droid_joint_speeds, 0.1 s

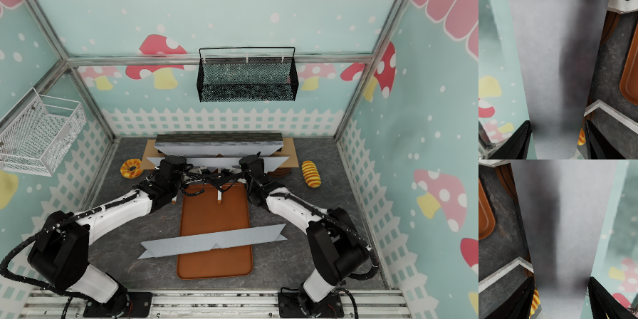R joints 31 93 60 1 25 -73, 433 -128 172, 87 2 -50, 50 0 87, 59. L joints -31 91 58 0 -26 74, 428 140 174, 87 2 -50, -50 -1 -87, 59. Camera -119 -75 894, 63 0 -78, 0 -100 0

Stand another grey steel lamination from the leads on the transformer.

[-0.11, 0.49, -0.08, 1.22, -0.03, -0.34, 0.42, 0.13, 0.50, -0.05, 1.15, 0.01, 0.33, 0.42]
